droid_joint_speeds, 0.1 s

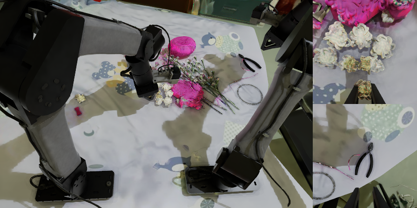R joints -33 131 125 -74 -12 -80, 427 -431 119, 26 10 -96, 73 -68 12, 23. L joints -33 105 68 -46 9 44, 278 -7 35, 1 -18 -98, -98 -21 3, 19. Camera -80 -2 562, 52 -4 -85, -5 -100 2

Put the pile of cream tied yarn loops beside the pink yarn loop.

[0.00, 0.00, 0.00, 0.00, 0.00, 0.00, 0.76, 0.63, -0.38, -0.34, -0.04, 0.09, 0.69, 0.84]
